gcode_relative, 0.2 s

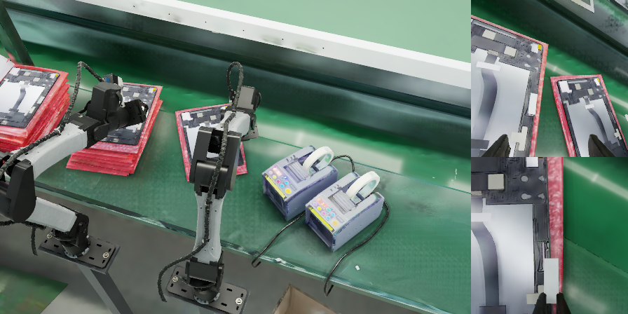R 480 -108 57, 44 24 -87, 49 -87 1, 10. L 371 165 185, 81 0 -59, 28 -89 37, 65. Camera -379 -421 1203, 55 21 -81, 33 -94 -1

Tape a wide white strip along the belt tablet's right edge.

T1 G91 G1 X0.1 Y0.2 Z-1.8 A0.0 B0.0 C0.0 S6.7
T2 G91 G1 X0.0 Y0.0 Z0.0 A0.0 B0.0 C0.0 S65.5
